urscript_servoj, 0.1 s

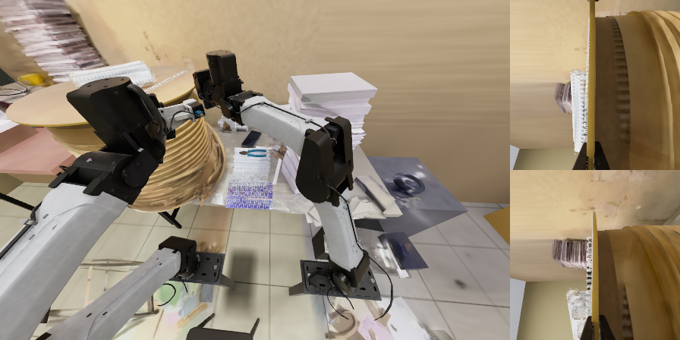R joints 45 124 122 2 -1 90, 463 235 403, 69 72 0, -1 1 -100, 5. L joints -7 44 52 -9 -33 90, 287 290 406, 90 45 -1, -1 1 -100, 5. Camera -66 -4 566, 66 8 -74, 7 -100 -3
servoj([0.7877, 2.1577, 2.1266, 0.0301, -0.0184, 1.5763]) # right
rq_move(241) # right
servoj([-0.1144, 0.7604, 0.9068, -0.1587, -0.5738, 1.5722]) # left
rq_move(241) # left

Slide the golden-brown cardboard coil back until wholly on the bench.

servoj([0.7473, 2.1740, 2.1551, 0.0673, 0.0220, 1.5764]) # right
rq_move(254) # right
servoj([-0.1644, 0.8163, 0.9214, -0.0751, -0.5036, 1.5754]) # left
rq_move(254) # left
